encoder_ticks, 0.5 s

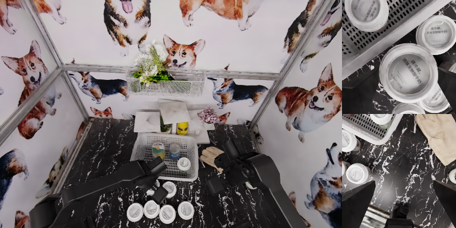R joints 21 63 76 -89 -1 -3, 171 -236 241, 23 10 -97, 41 -91 0, 82. L joints -55 85 64 -55 -4 -15, 185 63 122, 20 -15 -97, -64 -77 -1, 71. Camera -91 -11 893, 69 -1 -72, 1 -100 3
2292,2766,2917,1037,2039,2015,82,1424,3018,2779,1419,2000,1878,71

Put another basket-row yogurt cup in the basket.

2292,2766,2917,1037,2039,2015,82,1425,3010,2852,1340,2001,1880,67
